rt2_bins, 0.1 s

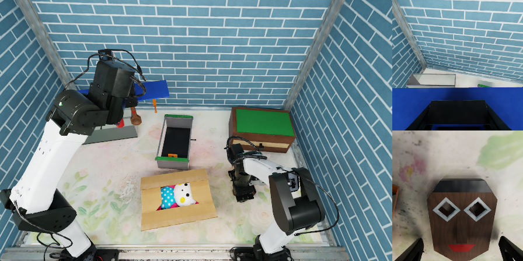R 253 -253 17, 2 -8 -100, -99 -17 0, 88. L 364 163 469, 90 20 -39, 21 -98 0, 56. Camera -132 -48 875, 64 -2 -77, -1 -100 2

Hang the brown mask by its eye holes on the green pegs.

0 128 128 128 128 128 128 126 128 128 128 128 128 128 216
